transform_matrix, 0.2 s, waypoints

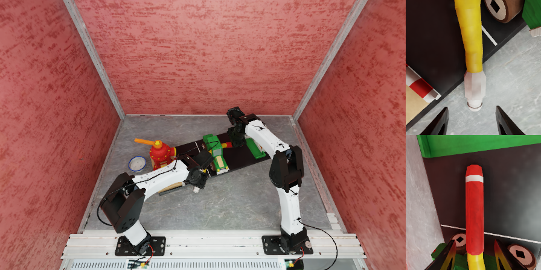R 468 -120 104, 31 3 -95, -91 -28 -30, 46. L 254 75 76, 23 -9 -97, -37 -93 0, 55. Camera -119 58 886, 63 -1 -78, -1 -100 1
right matrix: 0.273 -0.912 0.306 0.468 -0.960 -0.277 0.034 -0.120 0.053 -0.304 -0.951 0.104; gripper: 0.046
left matrix: 0.900 -0.369 0.232 0.254 -0.357 -0.930 -0.092 0.075 0.250 0.000 -0.968 0.076; gripper: 0.055

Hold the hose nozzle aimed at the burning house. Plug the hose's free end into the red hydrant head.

right matrix: 0.275 -0.909 0.315 0.478 -0.960 -0.279 0.032 -0.121 0.059 -0.311 -0.949 0.075
left matrix: 0.901 -0.359 0.242 0.265 -0.347 -0.933 -0.092 0.068 0.258 -0.001 -0.966 0.046; gripper: 0.054
